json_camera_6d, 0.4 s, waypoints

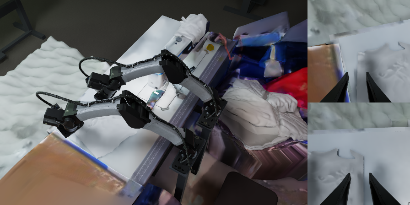R -262 -15 1318, -41 32 85, 54 -66 51, 42. L -383 116 1222, -28 21 94, 71 -61 34, 40. Camera 1097, 0 -61 -79
{"right": {"position": [-0.262, -0.015, 1.318], "rotation": [-0.732, -0.674, -0.101, 0.542, -0.665, 0.514], "gripper": 0.042}, "left": {"position": [-0.383, 0.116, 1.222], "rotation": [-0.643, -0.766, -0.020, 0.714, -0.609, 0.345], "gripper": 0.040}}

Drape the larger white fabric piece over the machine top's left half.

{"right": {"position": [-0.261, -0.013, 1.325], "rotation": [-0.730, -0.677, -0.090, 0.555, -0.665, 0.500], "gripper": 0.042}, "left": {"position": [-0.383, 0.116, 1.222], "rotation": [-0.643, -0.766, -0.018, 0.713, -0.607, 0.352], "gripper": 0.040}}
